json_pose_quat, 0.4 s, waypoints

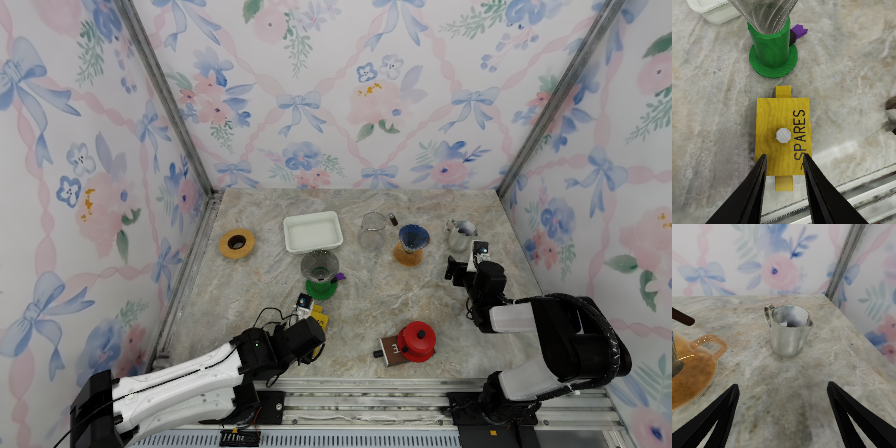R 382 -321 79, 91 -13 -39, -12 -99 4, 93. L 153 163 85, 56 -19 -81, -31 -95 1, 37. Camera -120 83 879, 63 0 -78, 0 -100 1
{"right": {"position": [0.382, -0.321, 0.079], "rotation": [0.051, 0.831, -0.041, 0.552], "gripper": 0.093}, "left": {"position": [0.153, 0.163, 0.085], "rotation": [0.052, 0.940, -0.146, 0.304], "gripper": 0.037}}

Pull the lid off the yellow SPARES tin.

{"left": {"position": [0.179, 0.157, 0.050], "rotation": [0.051, 0.941, -0.154, 0.295], "gripper": 0.036}}
